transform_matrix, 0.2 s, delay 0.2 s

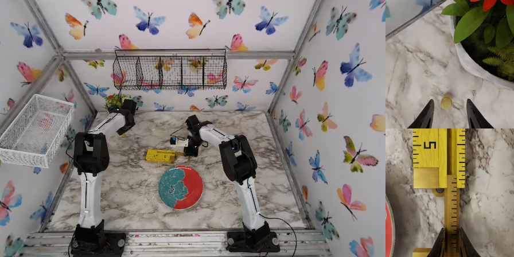R 403 -33 35, 3 40 -91, 99 -10 -1, 18. L 549 328 76, 40 48 -78, 76 -65 -1, 44. Camera -121 -63 884, 63 -1 -77, -1 -100 0
right matrix: 0.098 0.995 0.029 0.403 0.909 -0.101 0.405 -0.033 0.406 -0.014 -0.914 0.035; gripper: 0.018
left matrix: 0.508 0.764 0.398 0.549 0.592 -0.645 0.483 0.328 0.626 -0.010 -0.780 0.076; gripper: 0.044

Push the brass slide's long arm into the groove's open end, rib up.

right matrix: 0.099 0.995 0.028 0.405 0.906 -0.102 0.411 -0.018 0.412 -0.015 -0.911 0.037; gripper: 0.011
left matrix: 0.507 0.763 0.400 0.549 0.592 -0.646 0.482 0.328 0.626 -0.008 -0.779 0.076
